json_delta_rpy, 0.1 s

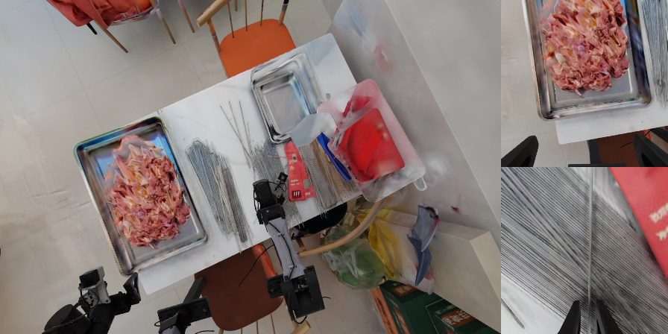R 383 -251 24, 23 -23 -94, -70 -72 0, 15. L 275 271 314, 44 -1 -90, -1 -100 1, 92. Camera 454 -176 1031, 5 -2 -100, -27 -96 0

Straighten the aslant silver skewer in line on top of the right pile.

{"right": {"position": {"x": 0.0, "y": 0.0, "z": -1.2}}}
